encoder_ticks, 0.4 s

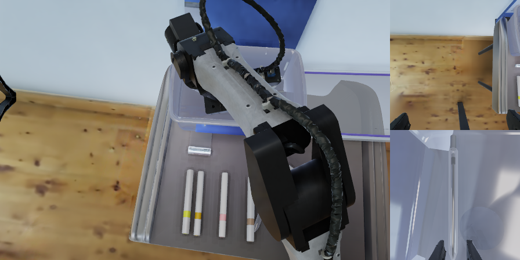R joints 29 136 108 -59 27 110, 446 -67 32, 27 -36 -89, -96 -18 -21, 23. L joints 13 77 98 -84 7 12, 274 273 316, 46 -2 -89, -1 -100 2, 93. Camera 102 -16 704, 36 3 -93, 8 -100 0
2381,3594,3282,1376,2350,3301,23,2198,2925,3166,1088,2128,2183,93

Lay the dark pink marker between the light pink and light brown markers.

2355,3289,3125,1323,2287,3358,42,2198,2925,3166,1088,2128,2183,93
